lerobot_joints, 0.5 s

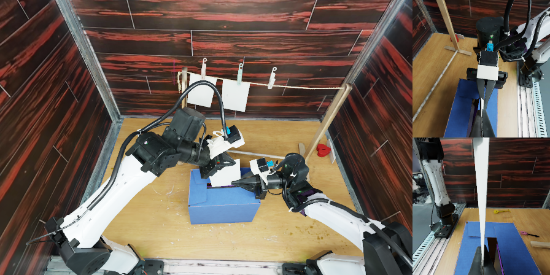R joints 27 76 37 32 -68 -5, 224 -30 260, -6 100 -4, 100 6 -4, 2. L joints -41 83 101 -57 31 22, 225 -7 376, 15 -81 -56, -98 -19 2, 1. Camera -101 53 893, 63 2 -78, 3 -100 0
{"right_j1.pos": 27.5, "right_j2.pos": 75.6, "right_j3.pos": 36.9, "right_j4.pos": 32.0, "right_j5.pos": -68.4, "right_j6.pos": -5.2, "right_grip.pos": 2, "left_j1.pos": -40.9, "left_j2.pos": 83.5, "left_j3.pos": 100.5, "left_j4.pos": -57.3, "left_j5.pos": 30.8, "left_j6.pos": 22.1, "left_grip.pos": 1}

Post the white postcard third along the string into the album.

{"right_j1.pos": 27.7, "right_j2.pos": 75.6, "right_j3.pos": 37.1, "right_j4.pos": 31.7, "right_j5.pos": -68.0, "right_j6.pos": -4.9, "right_grip.pos": 29, "left_j1.pos": -41.1, "left_j2.pos": 83.6, "left_j3.pos": 100.3, "left_j4.pos": -57.1, "left_j5.pos": 31.0, "left_j6.pos": 22.5, "left_grip.pos": 0}
